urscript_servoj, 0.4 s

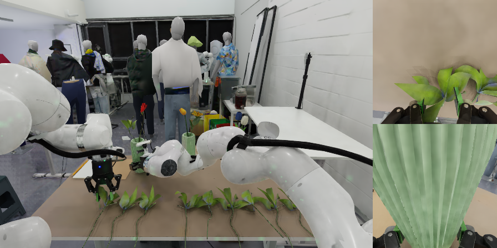R joints 32 63 18 -54 -133 169 121, 676 242 44, 75 56 -35, 60 -80 0, 73. L joints 35 -17 -47 -143 -16 120 -7, 385 314 48, -19 -1 -98, 14 -99 -2, 44. Camera -304 -32 606, 94 1 -33, 1 -100 -1
servoj([0.5501, 1.1062, 0.3167, -0.9456, -2.3187, 2.9492, 2.1094]) # right
rq_move(32) # right
servoj([0.6099, -0.2924, -0.8143, -2.4963, -0.2870, 2.0987, -0.1234]) # left
rq_move(120) # left

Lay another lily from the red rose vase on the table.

rq_move(155) # right
servoj([0.6157, -0.2774, -0.8265, -2.4981, -0.2690, 2.1150, -0.1364]) # left
rq_move(61) # left
